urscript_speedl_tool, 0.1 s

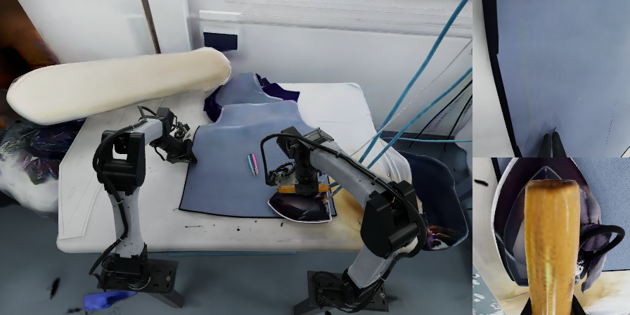R 224 815 404, 21 98 4, 3 -5 100, 25. L -149 919 568, 57 82 0, 82 -57 -6, 0. Camera 934, 1 84 54, 100 -1 0

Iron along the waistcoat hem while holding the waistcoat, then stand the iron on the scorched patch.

speedl(in_tool([0.174, -0.016, 0.001, 0.00, 0.29, 0.07]), a=5) # right
rq_move(197) # right
speedl(in_tool([0.000, 0.000, 0.000, 0.00, 0.00, 0.00]), a=5) # left
rq_move(255) # left
